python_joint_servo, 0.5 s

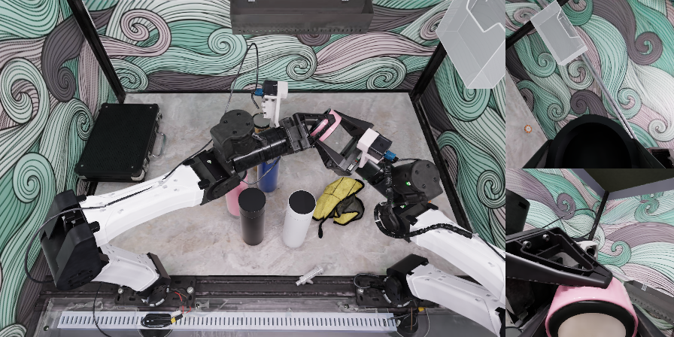R joints 31 54 26 55 -26 -10, 228 -92 388, 48 77 42, 70 -63 34, 64. L joints -54 77 60 22 13 -58, 233 -81 397, 39 -92 8, -53 -15 83, 65. Camera -176 46 858, 55 1 -83, 1 -100 -1
right.servo_j([0.535, 0.948, 0.449, 0.962, -0.448, -0.168])
right.gripper.move(0.064)
left.servo_j([-0.942, 1.351, 1.049, 0.384, 0.227, -1.019])
left.gripper.move(0.065)

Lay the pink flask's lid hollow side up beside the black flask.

right.servo_j([0.521, 0.928, 0.425, 0.967, -0.462, -0.159])
right.gripper.move(0.087)
left.servo_j([-0.906, 1.318, 1.040, 0.321, 0.307, -0.981])
left.gripper.move(0.047)
